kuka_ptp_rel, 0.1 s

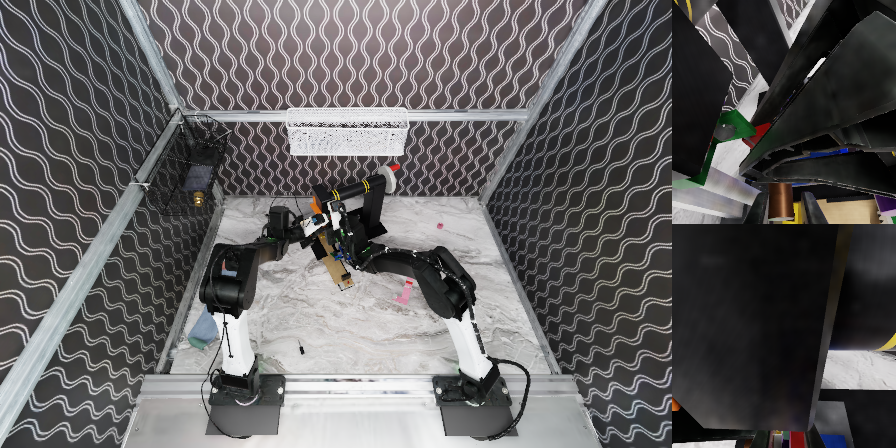R joints 42 128 86 26 13 6, 498 88 150, 85 46 -27, 47 -88 -4, 17. L joints -9 114 65 19 41 45, 484 117 125, 55 -75 -38, -82 -41 -39, 20. Camera -125 62 900, 63 0 -78, 0 -100 0

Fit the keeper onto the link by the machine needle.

R: PTP_REL {A1 -0.05, A2 -0.01, A3 -0.16, A4 0.15, A5 -0.05, A6 -0.01}
R: GRIP(15.1)
L: GRIP(19.6)
